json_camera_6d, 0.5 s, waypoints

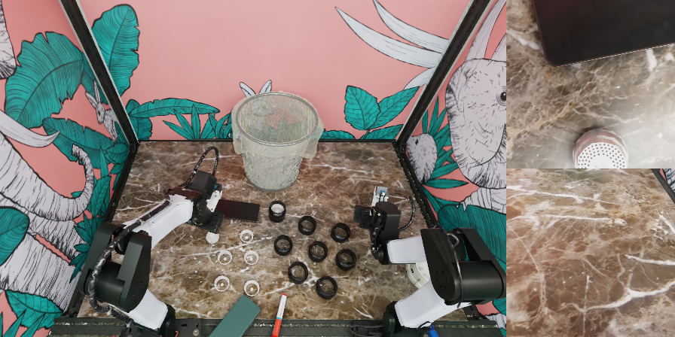R 411 133 959, 28 -36 89, 96 9 -26, 91. L -140 179 918, 9 41 91, 94 26 -21, 60. Camera 890, 0 -64 -77
{"right": {"position": [0.411, 0.133, 0.959], "rotation": [-0.014, -0.930, -0.367, 0.961, 0.089, -0.263], "gripper": 0.091}, "left": {"position": [-0.140, 0.179, 0.918], "rotation": [0.323, -0.876, 0.359, 0.942, 0.259, -0.215], "gripper": 0.060}}

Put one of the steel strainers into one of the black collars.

{"right": {"position": [0.411, 0.133, 0.959], "rotation": [-0.014, -0.930, -0.367, 0.961, 0.089, -0.263], "gripper": 0.091}, "left": {"position": [-0.143, 0.203, 0.913], "rotation": [0.319, -0.824, 0.468, 0.946, 0.247, -0.211], "gripper": 0.060}}
